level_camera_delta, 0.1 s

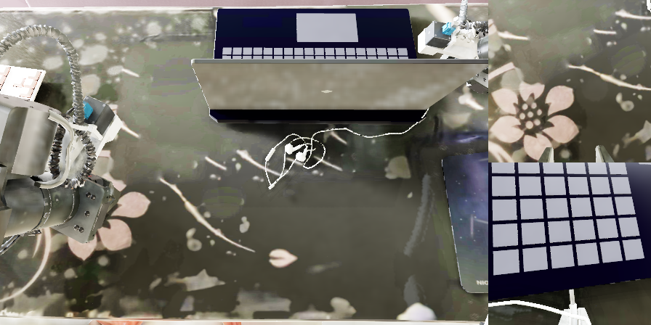R 309 666 505, -57 79 22, 14 -17 97, 5. L -196 539 237, 23 86 46, 89 0 -45, 31. Camera 691, -3 89 45, 100 3 0

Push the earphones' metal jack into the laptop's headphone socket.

R483496498499497504495
